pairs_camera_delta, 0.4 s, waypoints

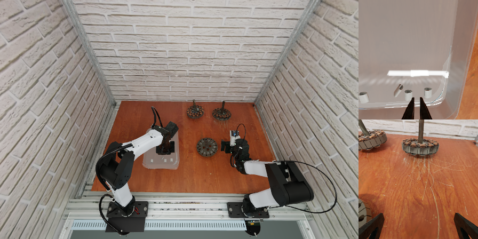R 321 133 941, 1 -40 92, 100 -6 -4, 92. L -72 197 887, 5 54 84, 100 -6 -2, 7. Camera 886, 2 -63 -78

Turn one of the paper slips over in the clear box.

R: position x=+0 y=+0 z=+0 | L: position x=-3 y=-6 z=-4 rotation rx=+2.0 ry=+6.4 rz=+8.1 grip=+2
